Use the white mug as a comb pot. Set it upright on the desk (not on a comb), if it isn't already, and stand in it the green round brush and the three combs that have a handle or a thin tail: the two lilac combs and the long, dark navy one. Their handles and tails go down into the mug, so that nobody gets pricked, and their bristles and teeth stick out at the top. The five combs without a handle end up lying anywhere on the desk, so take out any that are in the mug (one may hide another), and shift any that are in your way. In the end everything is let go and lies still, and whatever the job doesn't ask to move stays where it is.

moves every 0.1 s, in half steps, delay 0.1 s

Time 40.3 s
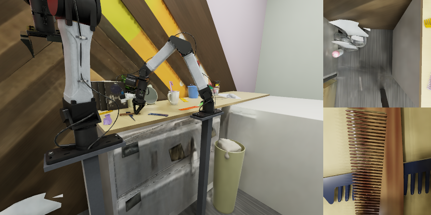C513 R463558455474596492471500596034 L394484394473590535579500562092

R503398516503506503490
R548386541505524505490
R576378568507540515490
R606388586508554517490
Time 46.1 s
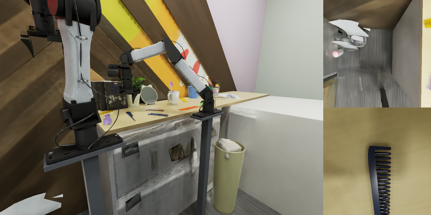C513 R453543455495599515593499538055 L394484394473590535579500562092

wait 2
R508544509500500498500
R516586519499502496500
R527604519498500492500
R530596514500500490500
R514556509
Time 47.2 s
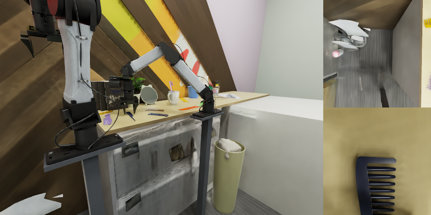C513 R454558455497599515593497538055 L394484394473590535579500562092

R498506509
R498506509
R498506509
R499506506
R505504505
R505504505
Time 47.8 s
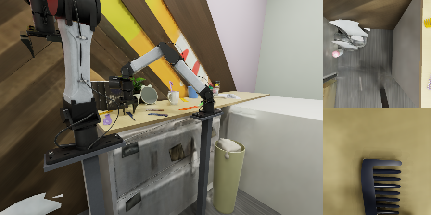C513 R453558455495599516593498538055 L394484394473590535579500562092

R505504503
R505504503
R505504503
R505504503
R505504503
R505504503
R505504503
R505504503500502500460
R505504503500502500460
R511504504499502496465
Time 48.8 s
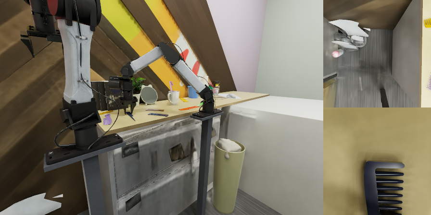C513 R452559455494599515592500538030 L394484394473590535579500562092

R513504503499500496476
R513504503499500496476
R511504504499502496476
R506448499504500501490
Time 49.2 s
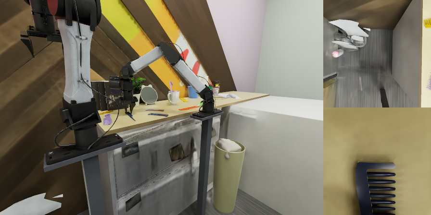C513 R453559455494599516592500538025 L394484394473590535579500562092

R502390498508500509490
R530362496524496517490
R537336492538492535490
R556322513545490539490
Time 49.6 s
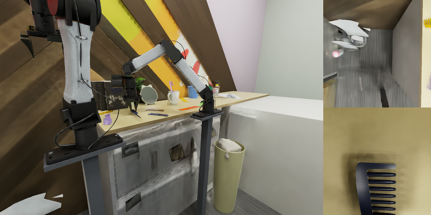C513 R462552456501598521592491538025 L394484394473590535579500562092

R560328530547490539490
R563346566545494537490
R568356588544496533490
R569364600542498532490
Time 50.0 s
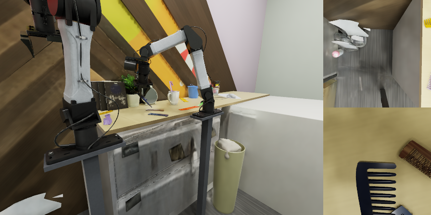C513 R475530462485590540591497541025 L394484394473590535579500562092

R570368608539500530490
R571376610538498527490
R573382609538498525490
R572390607539498520490
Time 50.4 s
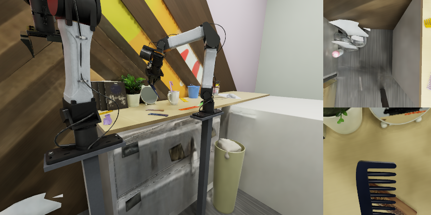C513 R488515480474579556593504538025 L394484394473590535579500562092

R574394605539498518490
R574398605542498514490
R574400605544498513490
R573404601545498509490
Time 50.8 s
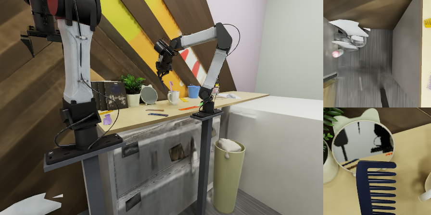C513 R502502501470563572594507532025 L394484394473590535579500562092

R570406597546498506490
R568412596550496504490
R568416596554496503490
R553450587549494498490
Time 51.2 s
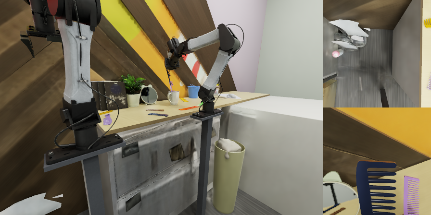C513 R516490523474540588597506526025 L394484394473590535579500562092

R535478576542492495490
R508504547530486496490
R491520526520484498490
R481504506514484499490
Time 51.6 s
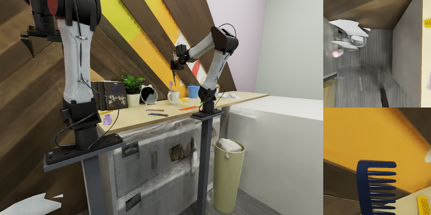C513 R526490537478521595597500522025 L394484394473590535579500562092

R481482498511486502490
R481466496509488504490
R483462496510490506490
R483460496510492506490
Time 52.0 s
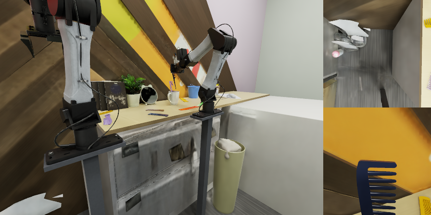C513 R525494537475521595597498526025 L394484394473590535579500562092

R485460495510492506490
R487462497510494506490
R489464496510496506490
R491468498507498505490
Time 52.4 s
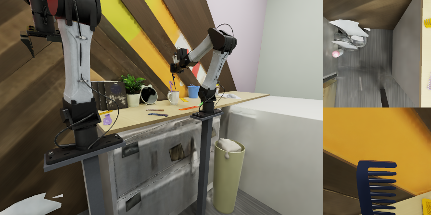C513 R524493537473519594596499528025 L394484394473590535579500562092

R496472499507498503490
R496476499
R498484498
R498492500
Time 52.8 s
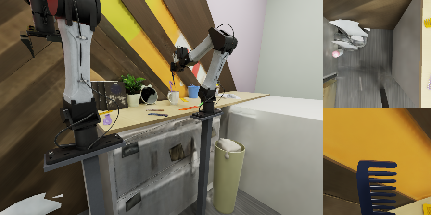C513 R524490537472517595596499528025 L394484394473590535579500562092

R498496500
hold
hold
hold
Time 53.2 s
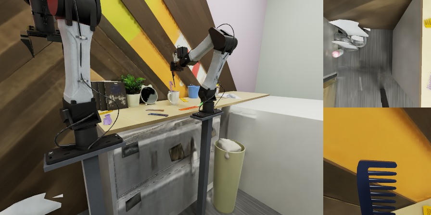C513 R524490537472516595596499528025 L394484394473590535579500562092

R499532496
R499564494
R500610490493500497490
R502650489484500491490
R504650489481502490490
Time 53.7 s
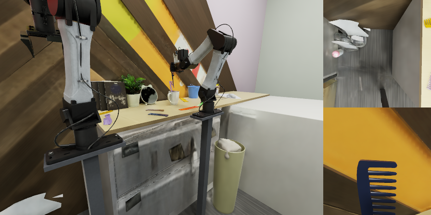C513 R523492537471507595596502529025 L394484394473590535579500562092

R503638487483502489490
R505626485484502491490
R509622486484502491490
R514598489486504491522
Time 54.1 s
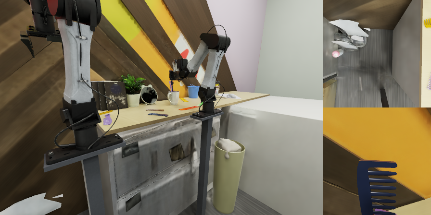C513 R522506536470508595595501530025 L394484394473590535579500562092

R514576491486504491522
R514558491486504493518
R514550491488504492500
R514550491488504492500
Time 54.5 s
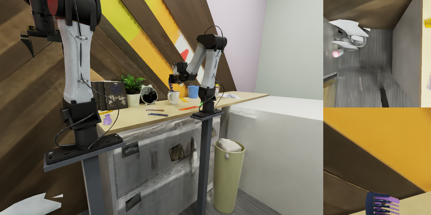C513 R522510536470510595595501530045 L394484394473590535579500562092

R514550491488504492500
R513540493490504494500
R510524498493502497500
R506512501
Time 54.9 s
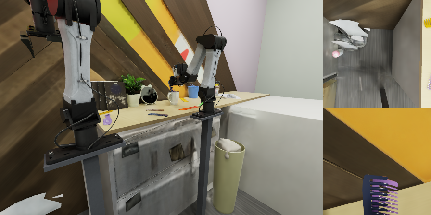C513 R524515535471514595596499530045 L394484394473590535579500562092

R504506499
R502506500
R502504500
hold
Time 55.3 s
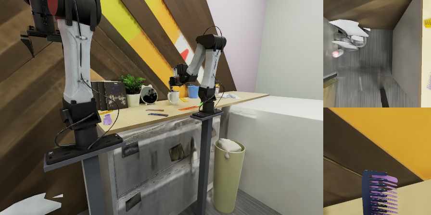C513 R524516535471515594596499529045 L394484394473590535579500562092

hold
hold
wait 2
R501470496 L525532513498504498500
R502442491498496500500 L549564526493510497500
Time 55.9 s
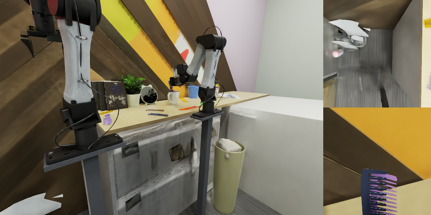C513 R524518534471518594596499529045 L394484394473590535579500561092

R506412490498494498500 L575602537488514492494
R505390497498492500500 L584616539486514493494
R500392490494488499500 L586626539484512493492
R496400482491486496500 L586628537485510495494
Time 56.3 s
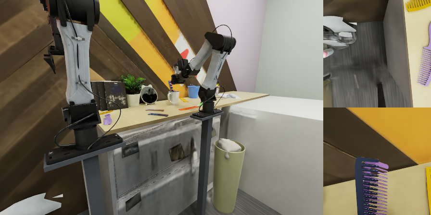C513 R528514531472533590595496531045 L407501403482592533587499550086

R495400475489482494513 L585636535482508494492
R496396470489482494513 L585642533478508494494
R495392466488480492517 L583638533480506494495
R496392464488478490511 L580632530483506496500
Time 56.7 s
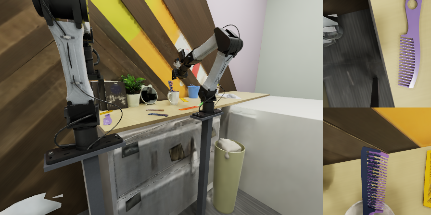C513 R530508524470552580593495537060 L423524411489595528592499539076

R497402466481478488515 L566604523489504498500
R495412468477476487510 L555582517492502500500
R493414467475476487514 L528550506494498501500
R496416462475474487510 L511528496494496501500
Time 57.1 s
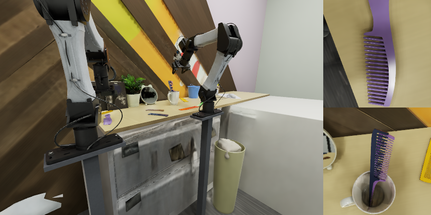C513 R532498515471571564589495546080 L435540417493597525595498533075

R495414458475474489510 L498514492495494503500
R493418459475472489505 L499510494497496503500
R490434465480474492500 L499510494497496503500
R488446474485476495500 L499510494
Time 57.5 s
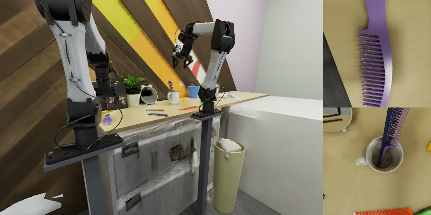C513 R534489505474587542583498556091 L435541417493597524594498534075

R489460488496482499500 L499510494
R488468501505486503500 L497506497
R491476504507490503500
R493480504505492503500
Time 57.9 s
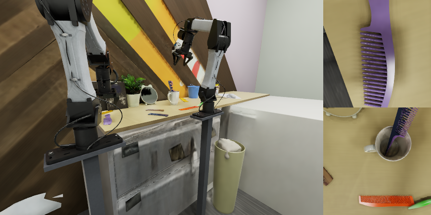C513 R534486503474590534579500561091 L435542417492597522594500535075

R493480506507494503500
R493480506507494503500
R495484503505496503500
R494490501
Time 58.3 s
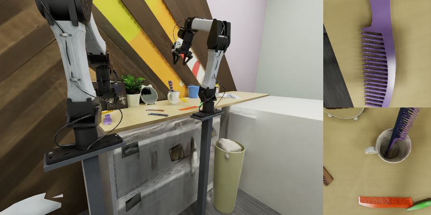C513 R533484503472590534578500563091 L435542417492597522594500535075

R496498501
hold
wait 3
L500532508
L498564519500498500500
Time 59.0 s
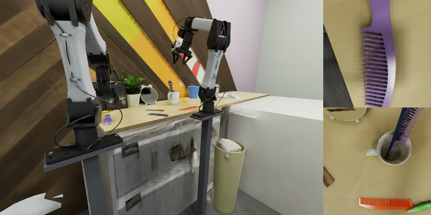C513 R533483503472589535577500563091 L435542417491597523594500535075

L497580507
L499574496494498499500
L501548494
L499530496
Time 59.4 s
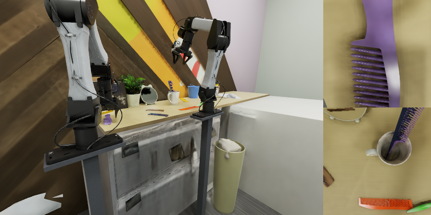C513 R533483503472589535577500563091 L435555419491597523594500535075

L500520498
L500518498
L499512496
L499508496
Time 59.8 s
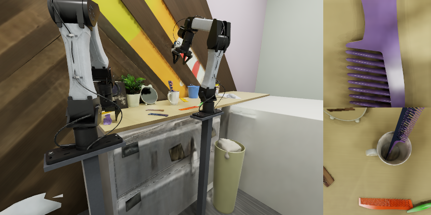C513 R533483503472589535577500563091 L435558419491597523593500536075

L501508494
L501508494
L501508494
L501508494
L501508494
L501508494
L501508494
L501508494
L501508494
L501508494
L501508494
L501508494498500498460
L501508494498500498460
